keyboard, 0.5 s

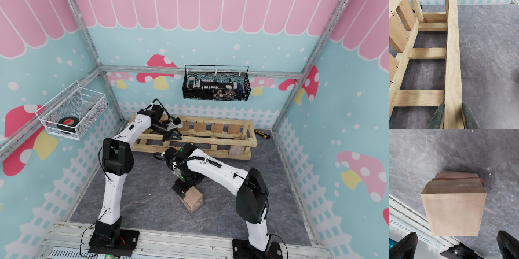R -12 689 294, 6 99 -8, 71 2 71, 93. L -71 649 570, 84 54 -7, -9 0 -100, 19. Camera 824, 1 72 70, 100 -1 0

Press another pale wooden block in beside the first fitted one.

R> a6 f19 k1 l2 L> x19
